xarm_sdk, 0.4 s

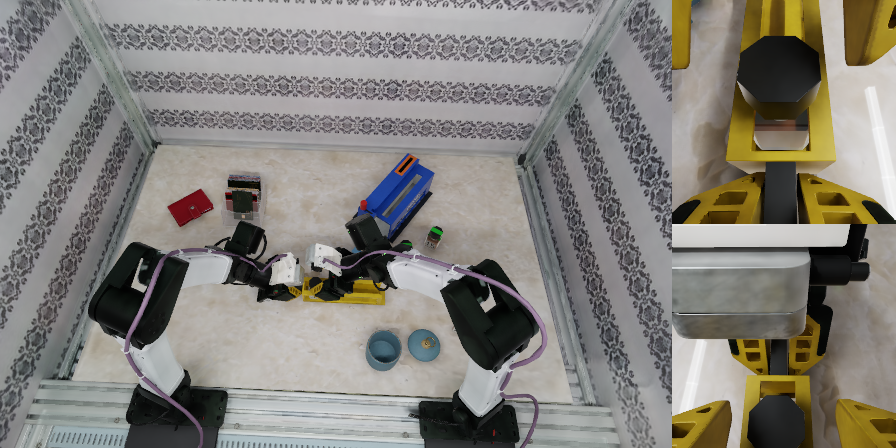R 276 30 84, 0 79 -62, 100 2 3, 50. L 273 78 30, 1 -76 -65, -100 0 -2, 12. Camera -121 -27 954, 53 2 -85, 5 -100 1
right.set_servo_cartesian([275.6, 30.5, 84.5, 177.4, -51.7, 93.2])
right.set_gripper_position(457)
left.set_servo_cartesian([272.8, 77.6, 29.9, -178.0, -49.2, -91.6])
left.set_gripper_position(110)

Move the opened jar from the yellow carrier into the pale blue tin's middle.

right.set_servo_cartesian([272.8, 32.2, 68.8, 178.7, -49.9, 90.7])
right.set_gripper_position(460)
left.set_servo_cartesian([270.7, 79.2, 27.6, -180.2, -48.3, -89.2])
left.set_gripper_position(0)
